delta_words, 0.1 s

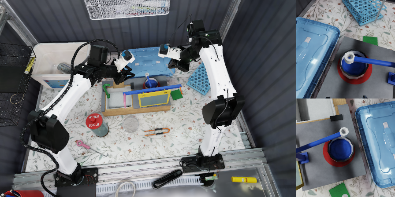R 87 647 504, -57 81 17, 14 -11 98, 4. L -97 684 497, 73 58 35, 43 0 -90, 30. Camera 923, -2 89 46, 100 2 0

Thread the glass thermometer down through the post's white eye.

R left 32 up 52 near 2 tipaway 1 cw 4 tipleft 12 close 4 L down 2 tipaway 0 open 1
